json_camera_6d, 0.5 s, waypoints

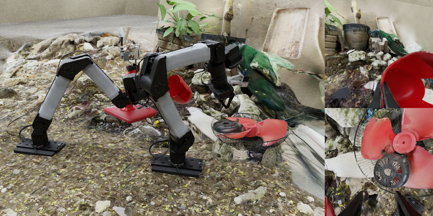R 248 -24 1054, 28 73 62, 24 58 -78, 54. L 17 -118 1253, 80 -37 48, 59 30 -75, 5. Camera 622, 0 -91 -41
{"right": {"position": [0.248, -0.024, 1.054], "rotation": [0.929, -0.370, 0.009, 0.237, 0.576, -0.782], "gripper": 0.054}, "left": {"position": [0.017, -0.118, 1.253], "rotation": [-0.135, -0.880, -0.456, 0.587, 0.299, -0.752], "gripper": 0.005}}

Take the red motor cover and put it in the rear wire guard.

{"right": {"position": [0.113, -0.069, 1.086], "rotation": [0.998, 0.062, 0.011, -0.049, 0.881, -0.470], "gripper": 0.042}, "left": {"position": [0.017, -0.118, 1.253], "rotation": [-0.134, -0.879, -0.458, 0.588, 0.301, -0.751], "gripper": 0.000}}
